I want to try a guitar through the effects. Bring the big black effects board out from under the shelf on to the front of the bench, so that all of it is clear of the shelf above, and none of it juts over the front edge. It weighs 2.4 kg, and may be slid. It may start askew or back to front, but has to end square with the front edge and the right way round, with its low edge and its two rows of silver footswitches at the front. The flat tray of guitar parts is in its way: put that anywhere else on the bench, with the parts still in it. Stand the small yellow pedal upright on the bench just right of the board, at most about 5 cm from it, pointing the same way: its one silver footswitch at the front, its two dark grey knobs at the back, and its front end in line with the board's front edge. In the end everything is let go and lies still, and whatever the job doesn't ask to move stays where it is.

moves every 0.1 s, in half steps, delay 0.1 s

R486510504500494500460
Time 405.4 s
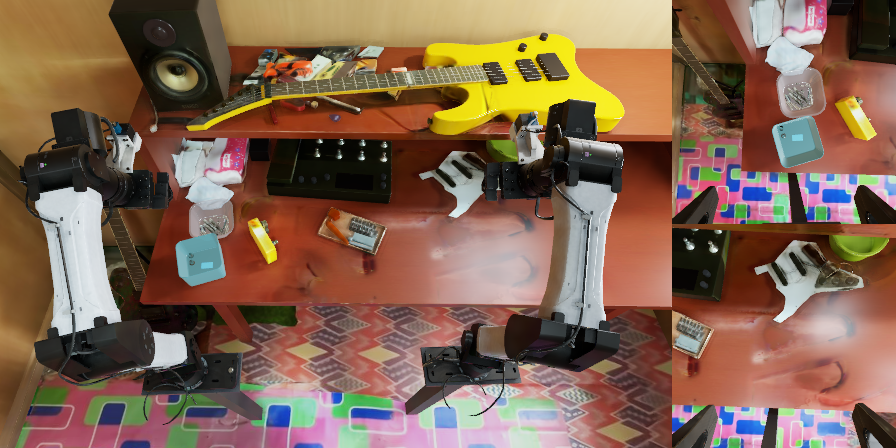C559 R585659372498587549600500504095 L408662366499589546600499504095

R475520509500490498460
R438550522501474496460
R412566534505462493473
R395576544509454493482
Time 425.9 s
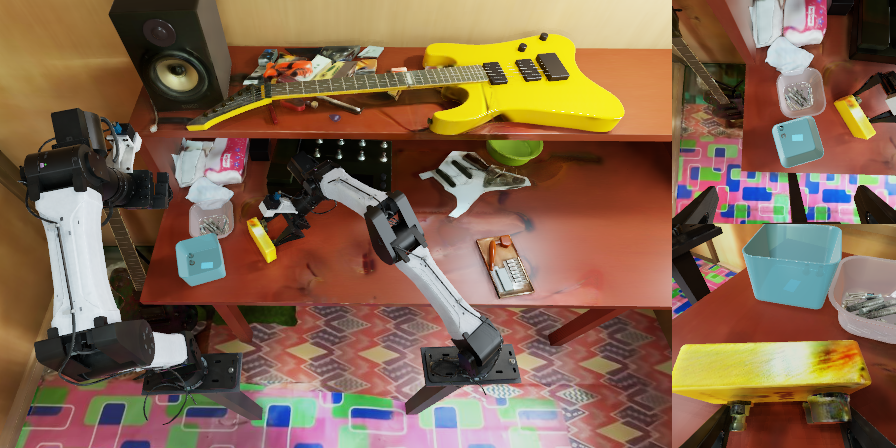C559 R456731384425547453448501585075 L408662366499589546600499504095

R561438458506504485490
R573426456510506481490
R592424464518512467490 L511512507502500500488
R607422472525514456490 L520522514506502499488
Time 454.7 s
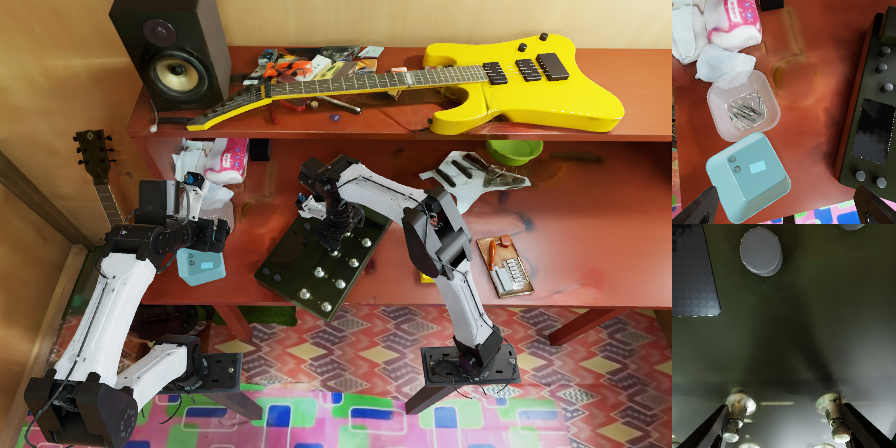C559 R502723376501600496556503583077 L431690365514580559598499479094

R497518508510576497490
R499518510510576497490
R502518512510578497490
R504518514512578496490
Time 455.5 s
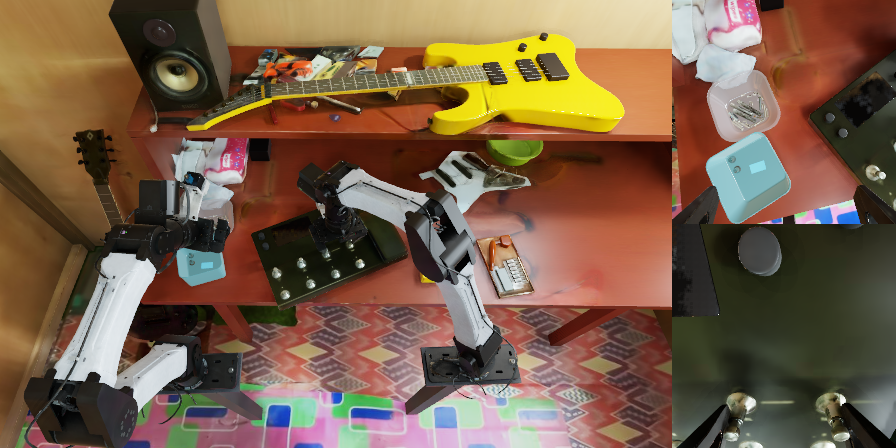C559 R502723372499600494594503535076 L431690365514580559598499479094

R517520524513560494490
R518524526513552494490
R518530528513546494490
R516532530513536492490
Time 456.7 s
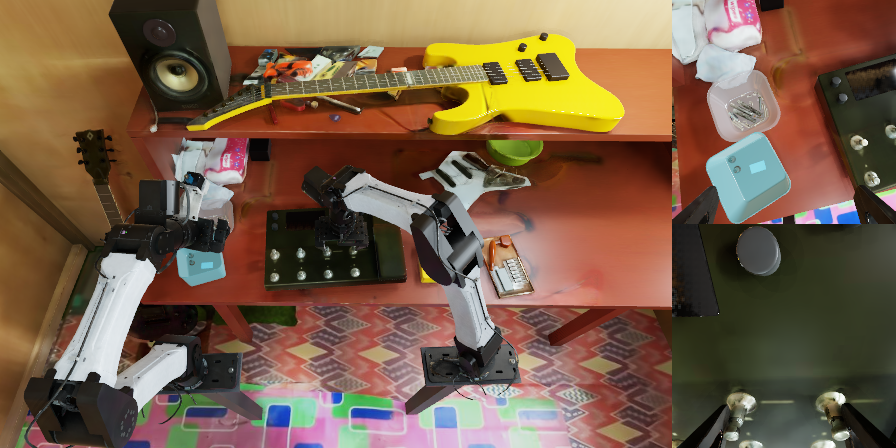C559 R503724371497600496600503503076 L431690365514580559598499479094

R513526522507510493490
R513524519505506491490
R510520513503502492490
R507516507501500492490
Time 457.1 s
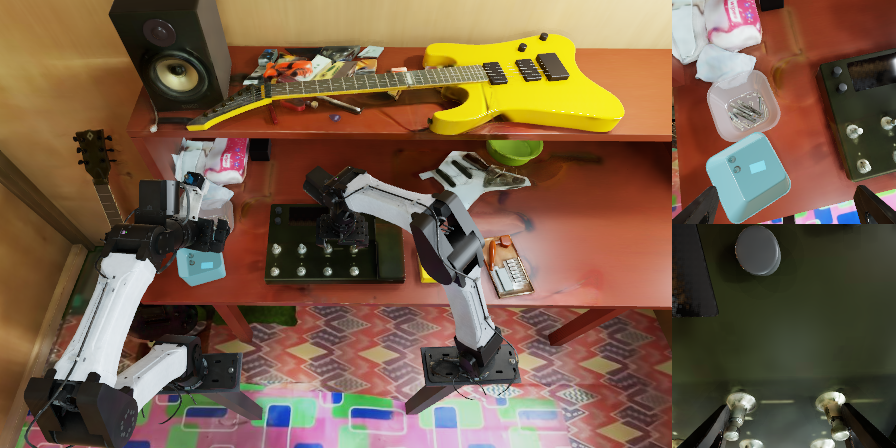C559 R504725373497600499600503497076 L431690365514580559598499479094

R506516503499496492490
R504516501499496494490
R504516501499496494490
R504514501499496494490
R504512499499496494490
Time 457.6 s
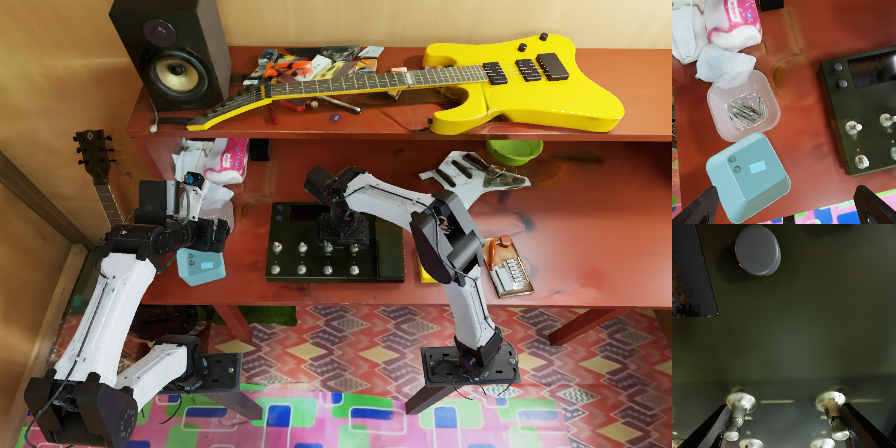C559 R504726374497600500600503496076 L431690365514580559598499479094

R506508497499496494490
R506504497499498494490
R507500495
R507500495
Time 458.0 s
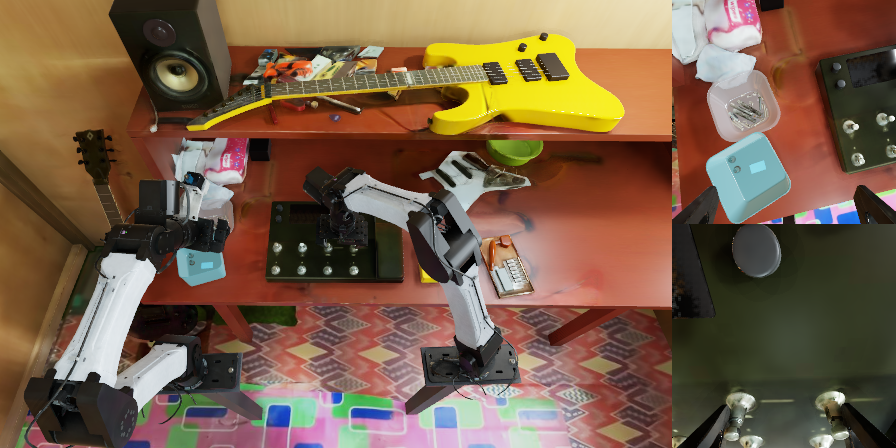C559 R504727374498600500600502497076 L431690365514580559598499479094

R507500495
R507500495
R507500495
R507500495
R507500495
R510500497
R510500497499500496519
R510500497499500496519
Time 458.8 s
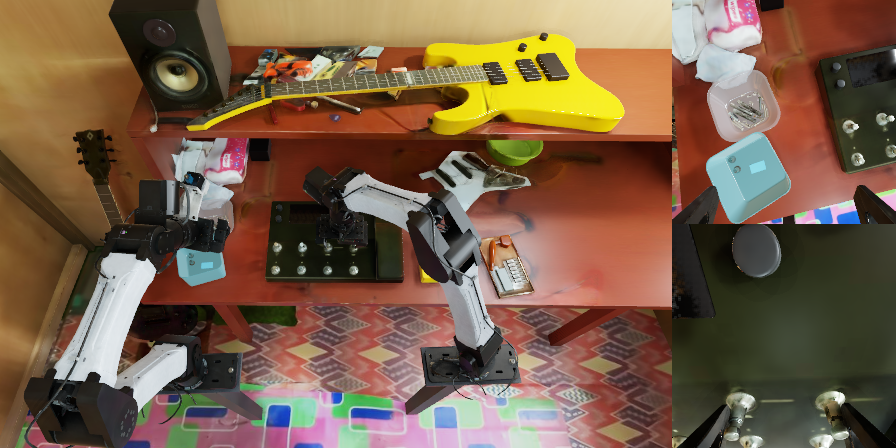C559 R504727374498600500600502497077 L431690365514580559598499479094

R508500497497500496518
R490512487493500509500
R488514485491500509500
R488514487491500509500
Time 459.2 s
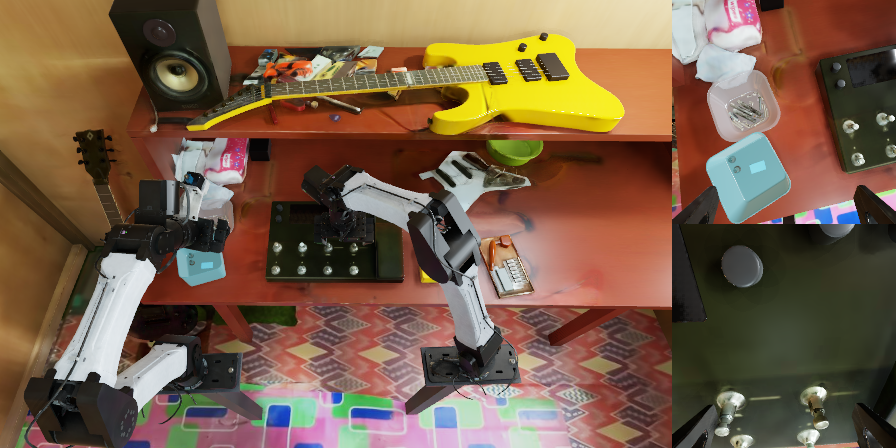C559 R506725375504600504600496498094 L431690365514580559598499479094

R488506487491500509500
R488498487491500509500
R486470488493500509500
R484444488493500507500
R492408489497498508500
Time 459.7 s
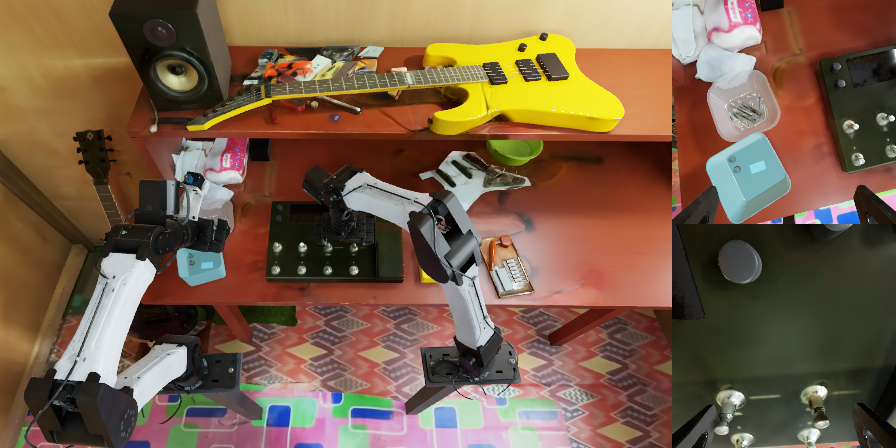C559 R506724375504600502600496497094 L431690365514580559598499479094

R499384490503498510500
R518382486513496508500
R534392485519496506500
R539416487521494503500
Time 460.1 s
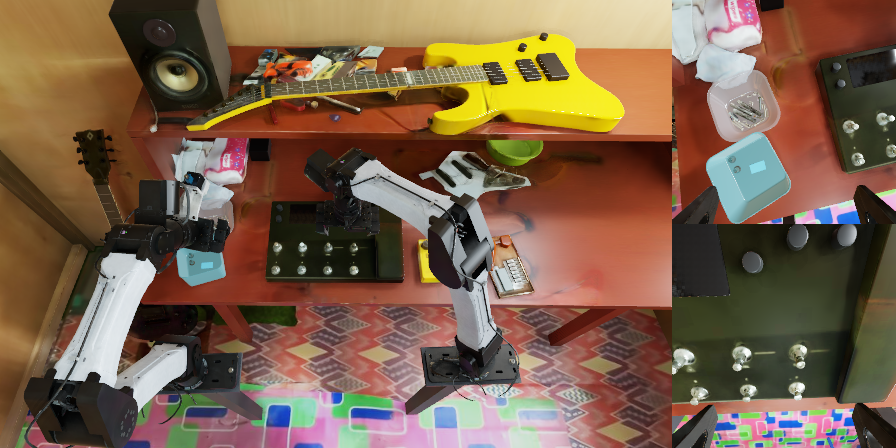C559 R509707374501600506600499497094 L431690365514580559598499479094

R535440489518494502500
R522470495512496498500
R508486501508496499500
R499500504
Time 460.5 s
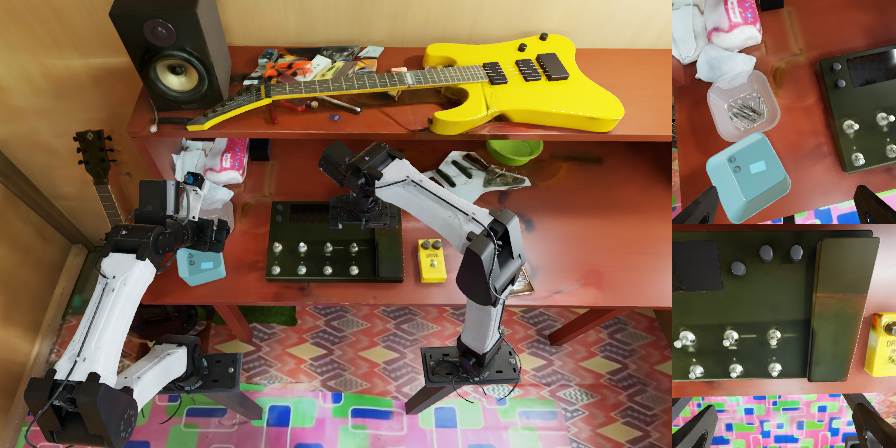C559 R516695371502599516600499499094 L431690365513580559598499479094

R492504503
R488504504
R486504504501498506500
R484504504501498506500
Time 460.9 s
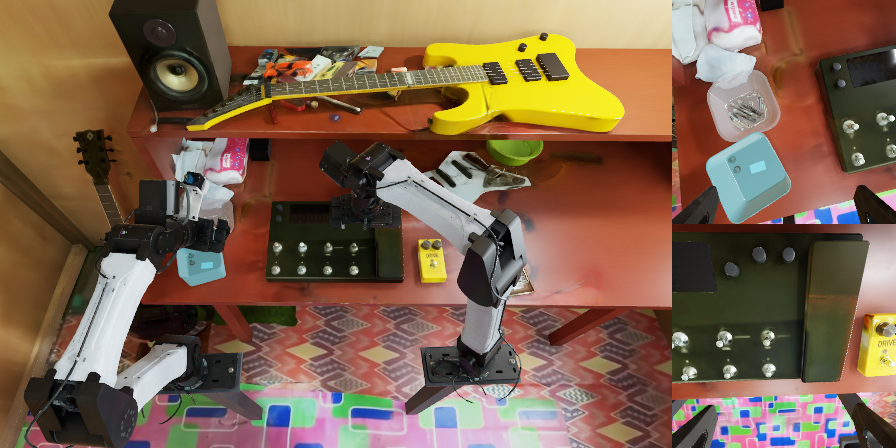C559 R517695371504599517600496499094 L431690365513580559598499479094

R484504504501498506500
R484502504501498508500
R484502504501498506500
R486502504499498506500
R490500501
R492500501
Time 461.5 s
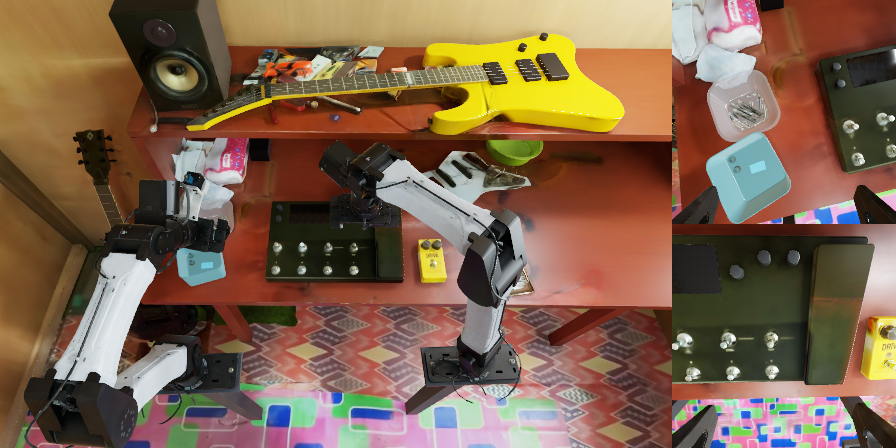C559 R516695371502598517600498500094 L431690365514580559598499479094

R496500501
hold
hold
hold
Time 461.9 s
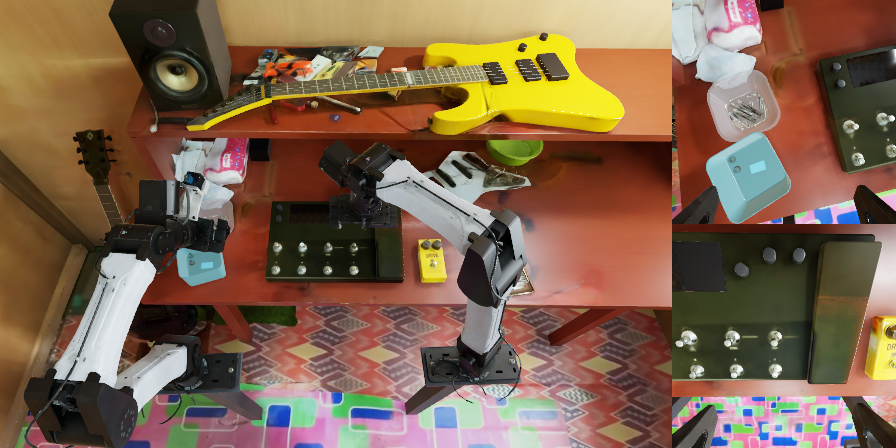C559 R515695371500599517600500501094 L431690365514580559598499479094

hold
hold
hold
hold
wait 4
